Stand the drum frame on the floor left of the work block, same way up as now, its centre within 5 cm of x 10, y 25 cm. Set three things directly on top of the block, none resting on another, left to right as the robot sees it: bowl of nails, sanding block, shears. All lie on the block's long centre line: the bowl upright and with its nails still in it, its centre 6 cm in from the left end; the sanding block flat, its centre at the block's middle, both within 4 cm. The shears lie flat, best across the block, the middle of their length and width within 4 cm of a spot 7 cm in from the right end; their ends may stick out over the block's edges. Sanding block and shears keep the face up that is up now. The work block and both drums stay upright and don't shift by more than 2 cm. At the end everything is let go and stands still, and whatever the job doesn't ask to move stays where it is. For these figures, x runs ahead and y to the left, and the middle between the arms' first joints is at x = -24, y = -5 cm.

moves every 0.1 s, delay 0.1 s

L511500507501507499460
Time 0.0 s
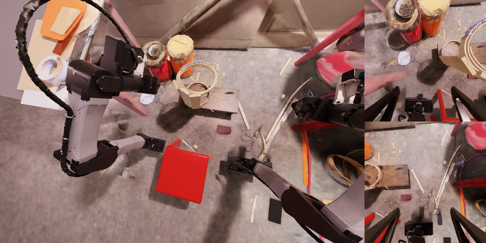C578 R600605283512588546597498477094 L448605315508588546598502481093

L522500515502515498460
L532500522502521498475
L538498526503525497500
L540493527505527495500
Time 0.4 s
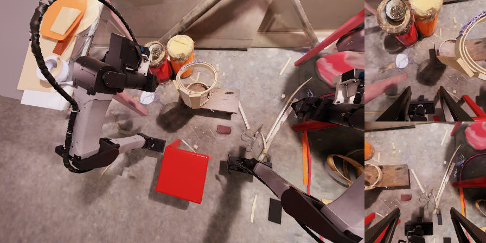C578 R600605283512588546597498477094 L453607318512589544595502470051

L541490526507528494500
L541489526507529494500
L541490526507529494500
L541491526506529494500
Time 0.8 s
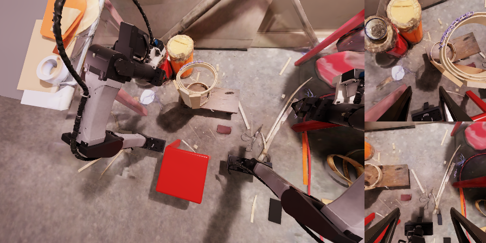C578 R600605283512588546597498477094 L463607326525588541585500447050

L541491525506529494500
L541492524506529494500
L541493523506529494500
L538497521505528494500
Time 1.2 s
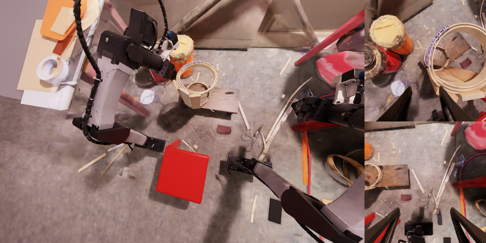C578 R600605283512588546597498477094 L474607334538586534568499427050

L534499518505525495500
L528501513503522495500
L519498506502515496500
L516497504502513496500
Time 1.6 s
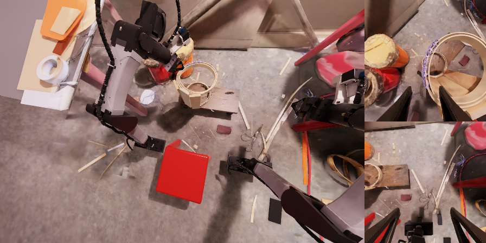C578 R600605283512588546597498477094 L484609341547584528551499414050

L514498503502511497500
L514499504501511497500
L514502504500510497500
L513502503500510497500
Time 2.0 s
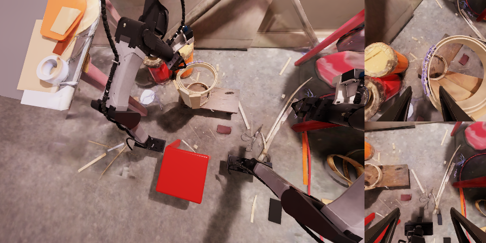C578 R600605283512588546597498477094 L487609343551582525544501410050

L512502502500509497500
L512500502500509497500
L511499502500508497500
L509499500500506497500
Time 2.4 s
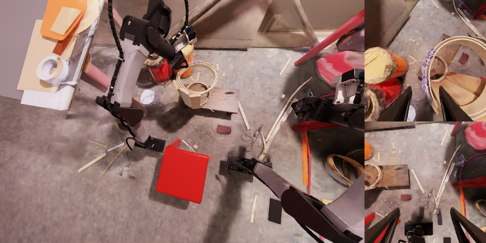C578 R600605283512588546597498477094 L489610345553582522538501407050

L507499498499505497500
L505498497499504498500
L505498498499503498500
L505499498499503498500
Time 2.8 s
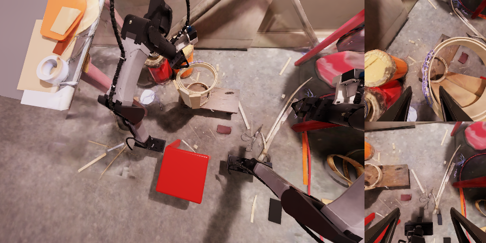C578 R600605283512588546597498477094 L490610345553582521535501407050

L504499499499503498500
L504499499499502498500
L503499499
L502499499
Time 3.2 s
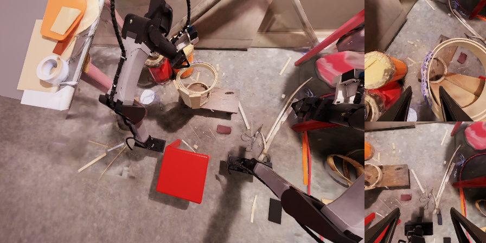C578 R600605283512588546597498477094 L491610345555581520534500406050

hold
hold
hold
hold
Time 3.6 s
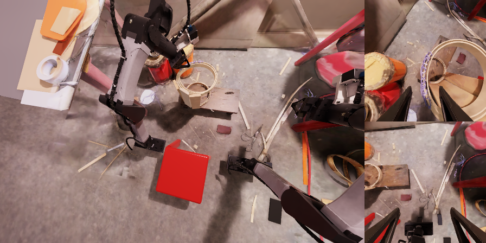C578 R600605283512588546597498477094 L491610345556581519533499406050

hold
L505508503
L509514506
L511519508
L510519508
L510516507
L509513507
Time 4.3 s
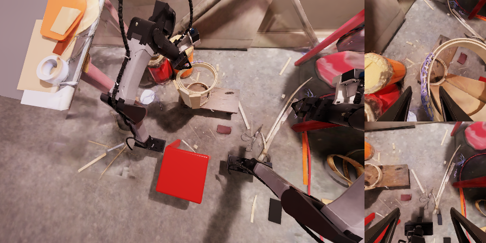C578 R600605283512588546597498477094 L493614346556581518532499405050

L508512506
L507513506
L506513506500497501500
L506512506500497501500
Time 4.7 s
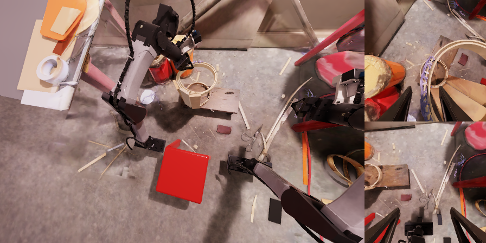C578 R600605283512588546597498477094 L495616347556580518532499405050

L506512506501497501500
L504511505500497501500
L501510504500497502500
L500505504501497501500
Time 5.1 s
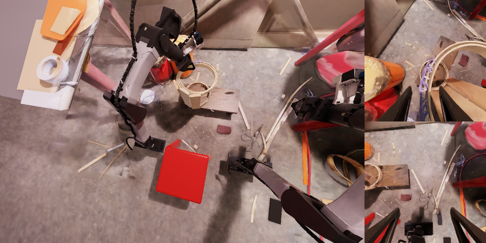C578 R600605283512588546597498477094 L497618347557580518532499405050

L499505504501497501500
L499505503
L499504502
L499501502
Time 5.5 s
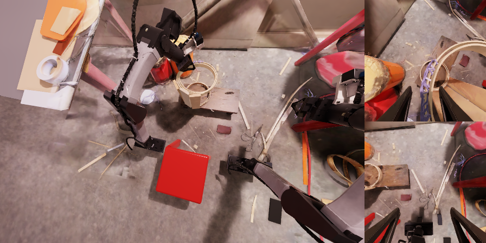C578 R600605283512588546597498477094 L497620348556581519533499406050

hold
L499496500
L499497499
L499496498
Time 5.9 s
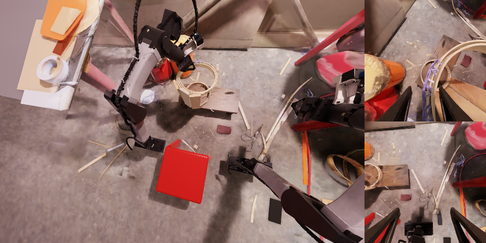C578 R600605283512588546597498477094 L497621349555581520535499406050

L499495498
L499494498
L500494498
L500496499
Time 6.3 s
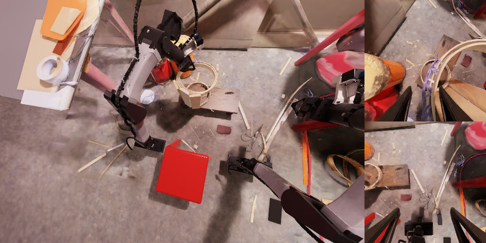C578 R600605283512588546597498477094 L497621348555581520535499406050

L500498499
hold
hold
L500500500500501500460
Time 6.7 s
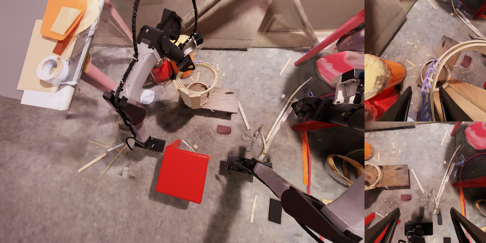C578 R600605283512588546597498477094 L497620348555581521535500406050

L500500500500501500460
L500500500500501500469
L500500500500500500489
L500500500500500500491
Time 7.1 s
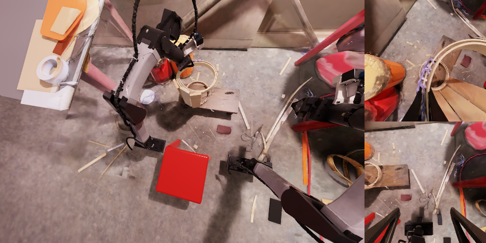C578 R600605283512588546597498477094 L497620348555581520535500406010

L500500500500500500491
L500500500499500500492
L500492500
L500483500
L497479496
L494483491
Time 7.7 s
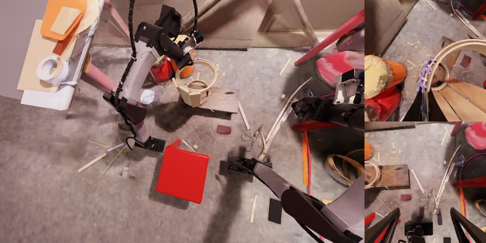C578 R600605283512588546597498477094 L497615348556580522534502406009

L494497490496500501492
L496501491496500501492
L499498495
L500497497
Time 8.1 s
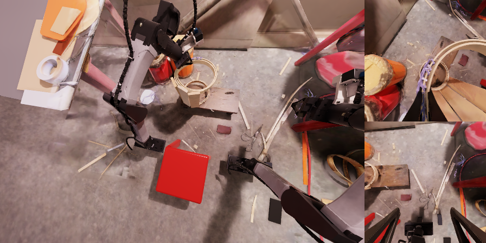C578 R600605283512588546597498477094 L496614346555581520534500406009

L500496498
L499497498
L500496498
L500496498
L501496498
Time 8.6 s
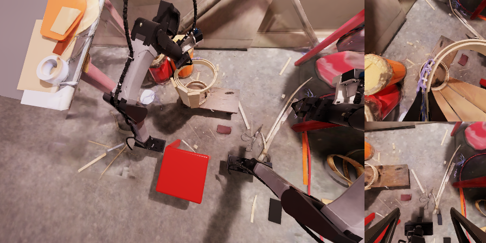C578 R600605283512588546597498477094 L496614346555582520534500406009

L501496499
L501496499
L501496499
L501496499
L501496499
L501496499
L501496499
L500497500
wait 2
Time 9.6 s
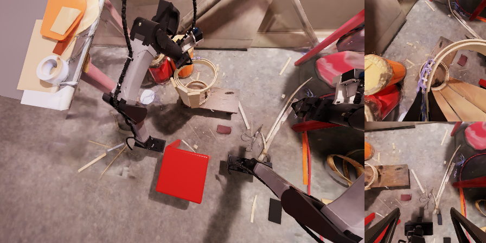C578 R600605283512588546597498477094 L496613345555581520534500406009

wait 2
L485499501500494500492
L470498501500488500492
L462498502500485501492
L457497506501482501492
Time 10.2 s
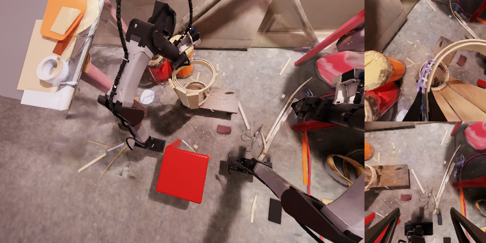C578 R600605283512588546597498477093 L491612344555581521539498408009

L457500511502481502492
L460507512501481502492
L458509511500480503492
L456508511501479503492
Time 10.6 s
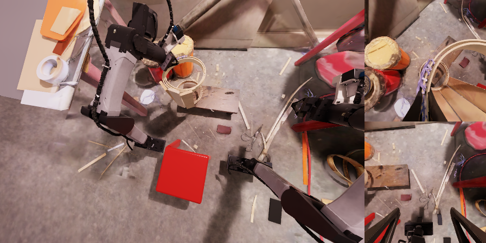C578 R600605283512588546597498477093 L478608343551580531554498416009

L460507510501481503492
L457506510501480503492
L455507509501479503492
L459510509500481503492
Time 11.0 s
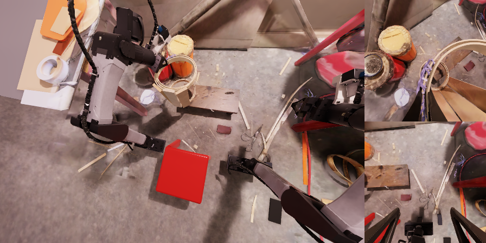C578 R600605283512588546597498477093 L466607343545580540568498427009

L457511507500480503492
L456511507500479503492
L460512507500481503492
L458514506501480503492
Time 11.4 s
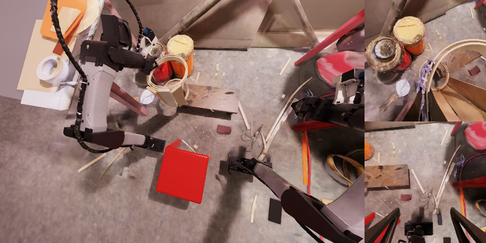C578 R600605283512588546597498477093 L453608341537580547581498441009

L457517506501479503492
L461518506500481503492
L462522506501480503492
L463527505501480503492
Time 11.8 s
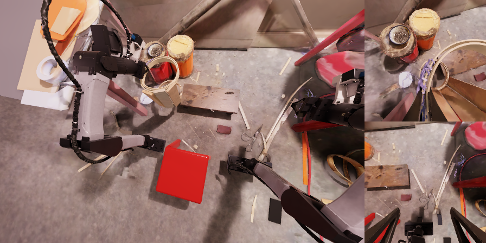C578 R600605283512588546597498477093 L442610339527581552590497457009

L464530504501480503492
L468535504501483504492
L473539506503486504492
L476545506503487503492
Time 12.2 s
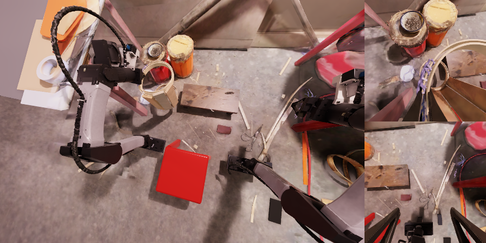C578 R600605283512588546597498477093 L433619336519582554596497472009

L478544507503490503492
L481537510504492503492
L484530512505494504492
L487523512505496504492
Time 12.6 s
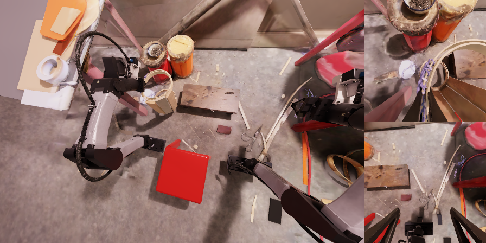C578 R600605283512588546597498477093 L429633334514583554598497479009

L489520512505496503492
L490518511504497503492
L491517510503497503492
L492516509502497503492
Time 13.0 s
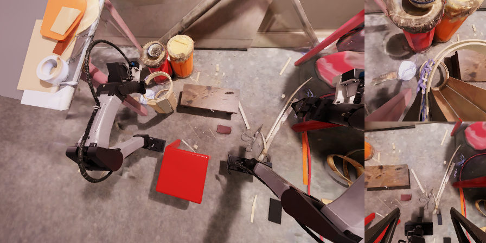C578 R600605283512588546597498477093 L428638335514582556598497480009

L492516508502497503492
L492514507502497503492
L492516506501497503492
L492515506501498503492
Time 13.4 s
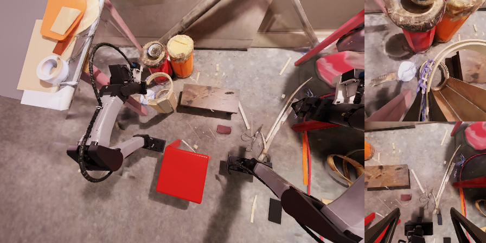C578 R600605283512588546597498477093 L428640335514581557598498480009

L492515506501497503492
L492514506501497503492
L493512506501498503492
L493510506501498503492
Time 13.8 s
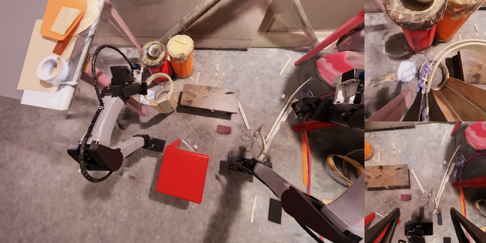C578 R600605283512588546597498477093 L428642335513581557598498480009

L493509506500498503492
L493510505500498503492
L493510505500498503492
L493510504500498503492
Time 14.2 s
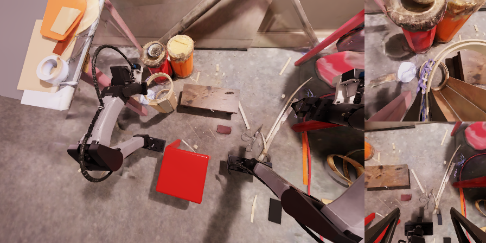C578 R600605283512588546597498477093 L428642336513580558598498480009

L494509503499498503492
L496506502
L498503501
hold
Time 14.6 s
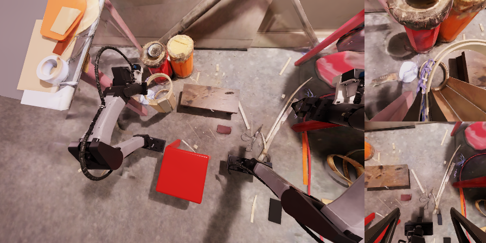C578 R600605283512588546597498477093 L426644337510581558598500482009

hold
hold
hold
hold
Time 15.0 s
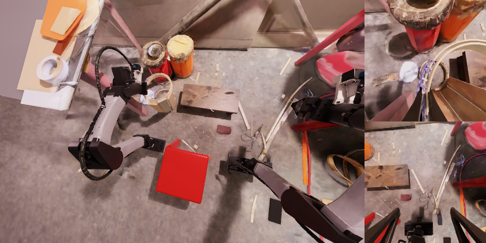C578 R600605283512588546597498477093 L426644337510581558598501483009

L501502500
L501503500
L501504500
L501505500
L501506499
L501508499
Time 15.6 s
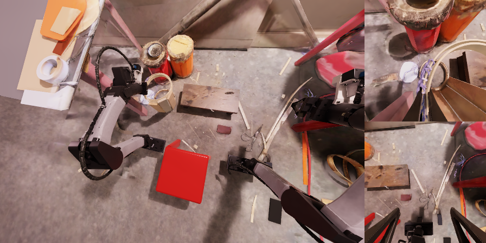C578 R600605283512588546597498477093 L426644337510580559598501483009

L500500500
L500500500500500500492
hold
hold
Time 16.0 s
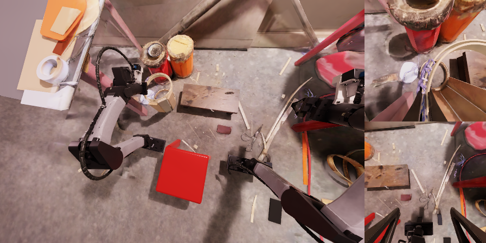C578 R600605283512588546597498477093 L426644337510580559598501482009

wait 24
L500500500500500500537
L500500500500500500537
L500500500500500500526
hold
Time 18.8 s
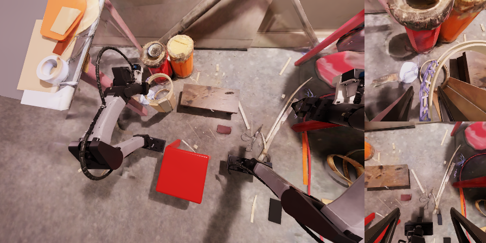C578 R600605283512588546597498477093 L426644337510580559598501482045

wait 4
L499488492
L497477485
L497464481500502501492
L497456482501504503491
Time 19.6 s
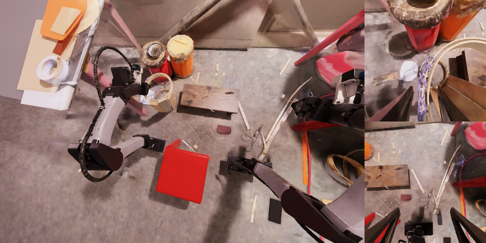C578 R600605283512588546597498477093 L425641335510581558598501483043

L502469495499510507495
L506487506496516512500
L508502515494520515500
L509507521494521517500
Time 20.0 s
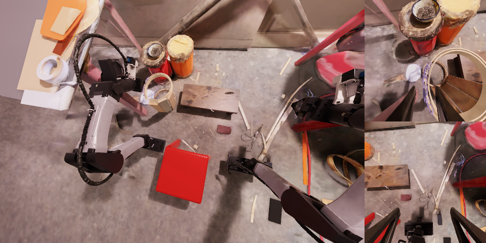C578 R600605283512588546597498477093 L426630336510579560597507475037

L508504522496522518500
L507499524498522519500
L507498525499522519500
L507499525498522519500
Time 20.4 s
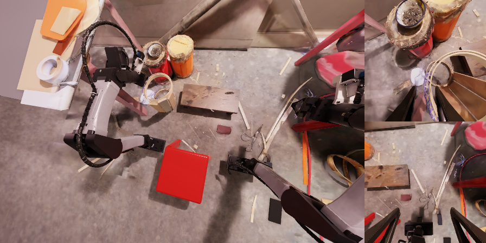C578 R600605283512588546597498477093 L429630345510583555587519455037

L507501524498523519500
L506501524497523519500
L506502524497523519500
L507502524497523519500
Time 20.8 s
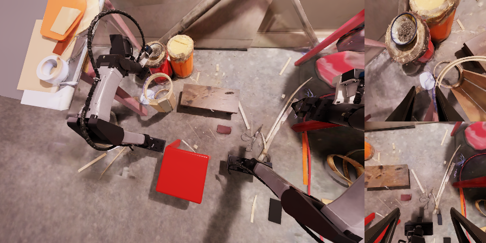C578 R600605283512588546597498477093 L432629354508585553572532438037

L507503523497523520500
L507503522496522520500
L506503522496522520500
L506504522496522519500
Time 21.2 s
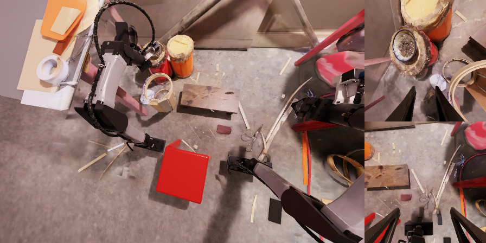C578 R600605283512588546597498477093 L435628364505586551551542425037

L503507512495516515500
L502507510495515514500
L502507508495515513500
L503506511496514513500
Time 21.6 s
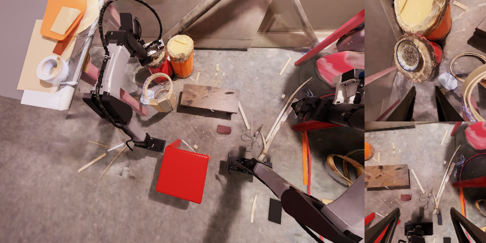C578 R600605283512588546597498477093 L437627371502587550532547418037

L502508506496511510500
L502509503495509509500
L502508503495508509500
L502507506496508508500
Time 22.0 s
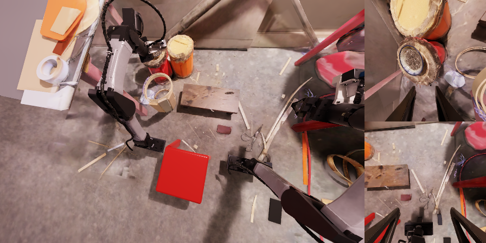C578 R600605283512588546597498477093 L438627375500587549520548415037

L502508505496508508500
L502510503495508508500
L502509504495508508500
L502509502496507507500
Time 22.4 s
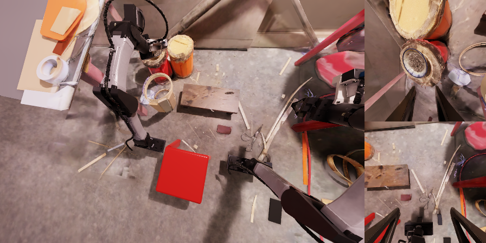C578 R600605283512588546597498477093 L439626378499587549511549413037

L501510499496505505500
L499510496495503504500
L499510497496502503500
L499509497496501503500
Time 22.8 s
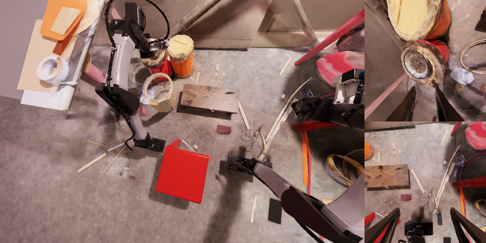C578 R600605283512588546597498477093 L440626379498587549506549413037

L500510497496501503500
L500509498496501502500
L500506499
hold
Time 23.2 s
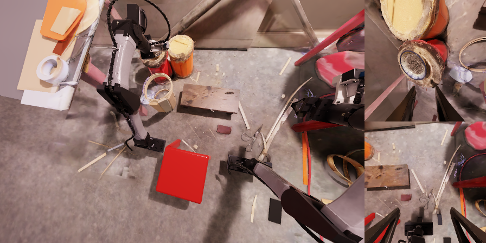C578 R600605283512588546597498477093 L439628378497589546505546411037

L500498499
L500497500
L500498500
L500497500
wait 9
L500509506
L501517511
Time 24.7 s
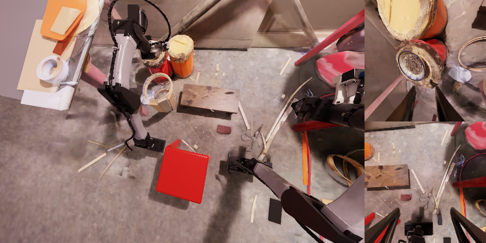C578 R600605283512588546597498477093 L439629378497589545504545411037

L501523514
L501526513
L500528512
L500530511
